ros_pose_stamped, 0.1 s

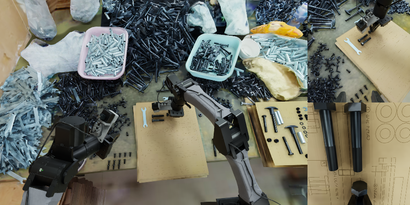R 433 -67 26, -1 18 -98, 100 -2 -1, 9. L 268 175 268, 55 -49 -68, -66 -75 0, 34. Camera 46 48 870, 48 -3 -88, -8 -100 -1
right_pose: {position: {x: 0.4334, y: -0.0674, z: 0.0262}, orientation: {x: -0.711, y: -0.698, z: -0.060, w: 0.068}}
right_gripper: {position: 0.0089}
left_pose: {position: {x: 0.2678, y: 0.1754, z: 0.2684}, orientation: {x: 0.856, y: -0.324, z: 0.375, w: 0.144}}
left_gripper: {position: 0.0336}

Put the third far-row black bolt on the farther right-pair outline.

right_pose: {position: {x: 0.4316, y: -0.0651, z: 0.0314}, orientation: {x: -0.709, y: -0.699, z: -0.063, w: 0.069}}
right_gripper: {position: 0.0000}
left_pose: {position: {x: 0.2677, y: 0.1755, z: 0.2683}, orientation: {x: 0.856, y: -0.325, z: 0.375, w: 0.143}}
left_gripper: {position: 0.0341}
